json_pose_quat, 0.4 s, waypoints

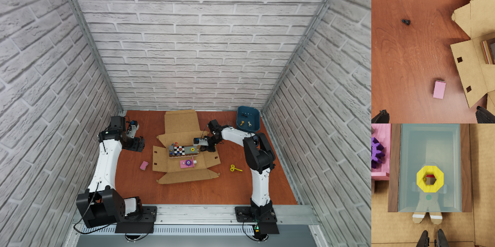R 364 -51 31, -3 52 -85, 100 9 2, 11. L 294 327 203, 41 -7 -91, -17 -99 0, 85. Camera -124 64 901, 63 -1 -78, 0 -100 1
{"right": {"position": [0.364, -0.051, 0.031], "rotation": [0.192, -0.646, -0.714, -0.189], "gripper": 0.011}, "left": {"position": [0.294, 0.327, 0.203], "rotation": [0.017, 0.973, -0.085, 0.212], "gripper": 0.085}}

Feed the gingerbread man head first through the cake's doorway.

{"right": {"position": [0.359, -0.029, 0.029], "rotation": [0.193, -0.648, -0.714, -0.182], "gripper": 0.010}, "left": {"position": [0.294, 0.327, 0.202]}}
